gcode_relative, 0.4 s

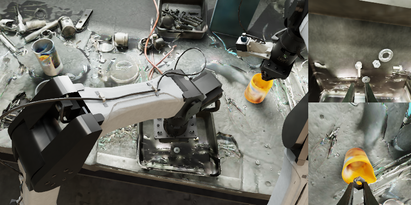R 457 -264 111, 6 0 -100, 94 -35 6, 17. L 253 -31 46, 0 -3 -100, 18 -98 3, 17. Camera -3 -3 707, 47 5 -88, 16 -99 3

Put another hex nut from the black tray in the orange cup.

T1 G91 G1 X0.2 Y-1.7 Z-9.1 A-0.3 B0.9 C0.0 S0.0
T2 G91 G1 X-2.4 Y-2.9 Z-11.9 A0.9 B0.8 C0.2 S18.4
